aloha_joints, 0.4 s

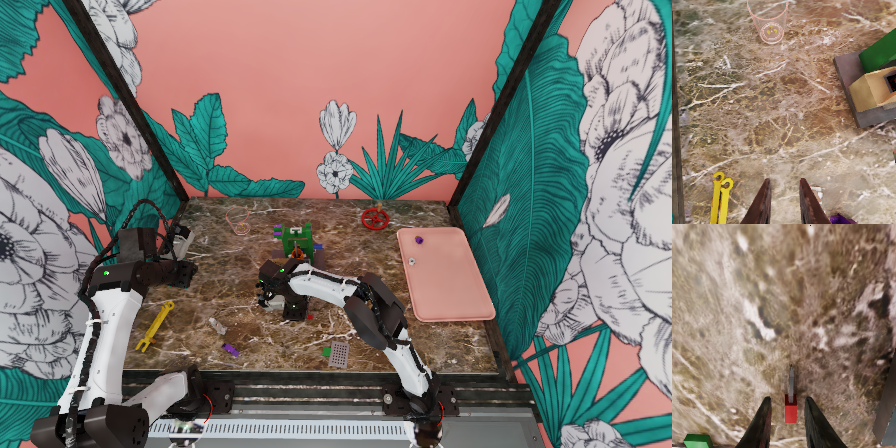R joints 58 125 98 -64 1 -28, 224 40 34, 0 -2 -100, 100 -8 0, 24. L joints 11 61 65 -60 12 19, 270 323 222, 57 -10 -82, -18 -98 -1, 22. Camera -122 -60 910, 63 -1 -78, 1 -100 2
[0.199, 1.068, 1.130, -1.042, 0.212, 0.327, 0.24, 1.004, 2.181, 1.708, -1.124, 0.016, -0.490, 0.26]

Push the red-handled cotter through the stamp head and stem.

[0.199, 1.068, 1.130, -1.042, 0.212, 0.327, 0.24, 1.002, 2.202, 1.676, -1.059, 0.017, -0.503, 0.26]
